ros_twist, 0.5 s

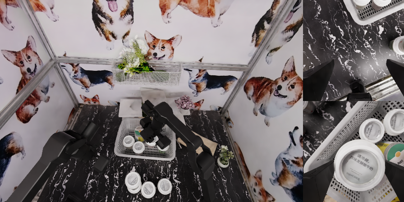R 301 -29 184, -4 15 -99, 77 64 6, 71. L 168 225 243, 22 -10 -97, -47 -88 -1, 82. Camera -91 -11 893, 69 -1 -72, 1 -100 3

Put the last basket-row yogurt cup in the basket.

right_twist: {linear: {x: -0.005, y: 0.002, z: -0.060}, angular: {x: -0.08, y: 0.09, z: 0.01}}
right_gripper: {position: 0.067}
left_twist: {linear: {x: 0.000, y: 0.000, z: 0.000}, angular: {x: 0.00, y: 0.00, z: 0.00}}
left_gripper: {position: 0.082}
